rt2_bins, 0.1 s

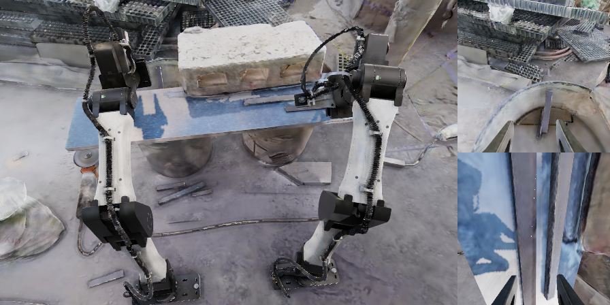R 372 -292 378, 58 0 -81, 81 0 58, 39. L 532 226 414, 92 3 -39, 4 -100 3, 43. Camera -96 10 920, 53 -3 -85, -10 -99 -2

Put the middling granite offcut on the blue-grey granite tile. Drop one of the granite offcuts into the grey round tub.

0 113 141 127 127 129 132 148 107 135 129 122 132 137 137
